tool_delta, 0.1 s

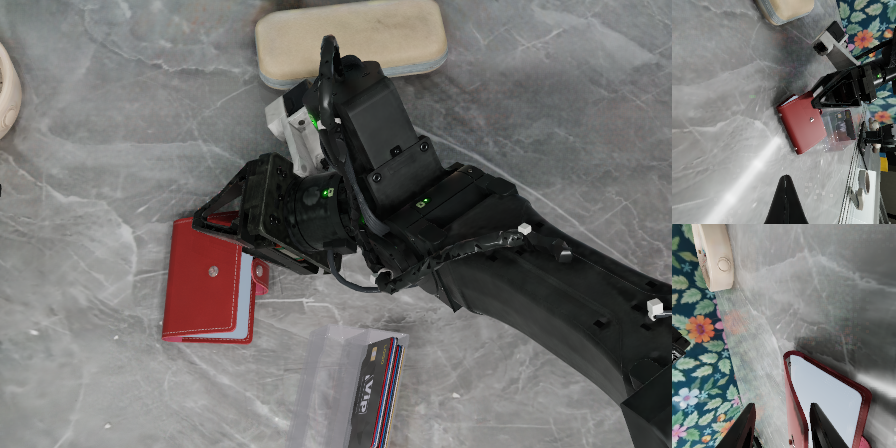R -92 700 254, -82 57 8, 57 82 -8, 41. L -272 640 261, 84 53 12, 53 -74 -41, 0. Camera 752, 0 94 35, 100 0 0

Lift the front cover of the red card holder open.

R503487507497502501499 L500500500500500500500
